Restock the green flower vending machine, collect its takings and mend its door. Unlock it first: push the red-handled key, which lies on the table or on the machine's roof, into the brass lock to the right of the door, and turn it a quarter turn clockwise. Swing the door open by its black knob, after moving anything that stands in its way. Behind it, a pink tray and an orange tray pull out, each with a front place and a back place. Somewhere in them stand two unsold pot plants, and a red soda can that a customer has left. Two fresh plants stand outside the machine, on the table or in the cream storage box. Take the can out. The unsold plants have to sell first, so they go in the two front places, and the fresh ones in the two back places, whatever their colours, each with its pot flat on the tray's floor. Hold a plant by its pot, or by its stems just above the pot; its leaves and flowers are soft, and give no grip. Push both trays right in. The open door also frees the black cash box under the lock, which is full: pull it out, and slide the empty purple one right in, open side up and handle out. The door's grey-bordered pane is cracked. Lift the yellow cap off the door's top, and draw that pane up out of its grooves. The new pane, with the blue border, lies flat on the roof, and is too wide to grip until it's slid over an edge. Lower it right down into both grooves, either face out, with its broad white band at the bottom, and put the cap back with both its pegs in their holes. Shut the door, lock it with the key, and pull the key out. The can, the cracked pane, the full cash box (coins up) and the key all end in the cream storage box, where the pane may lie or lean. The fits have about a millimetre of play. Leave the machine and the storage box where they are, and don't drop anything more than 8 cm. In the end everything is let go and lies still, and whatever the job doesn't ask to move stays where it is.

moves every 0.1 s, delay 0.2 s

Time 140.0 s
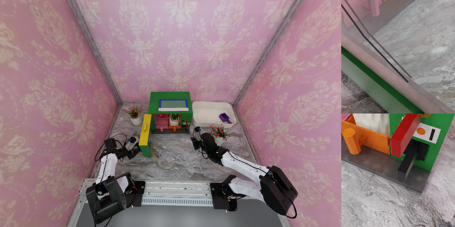C552 R539693349467557575592500540037 L447696335569549554563496423044

R471503512503498502500
R468503512503498502500
R458507515502496502500
R469507510501497501500
R471507510501498501500 L491490494500499500500
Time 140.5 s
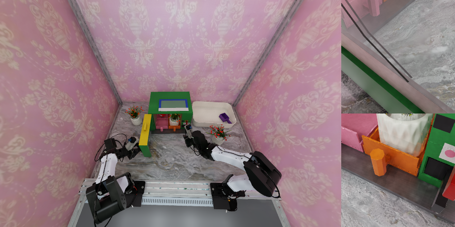C552 R524695355461555574589500546037 L447696335569549554563496423044

R469507510502497501500 L481481488500498501500
R460511512501496501500 L474472482500498501500
R469512508501497500500 L487480481
R469511508501496500500 L494489488497499499500
R466511509501496500500 L498496496496495498500
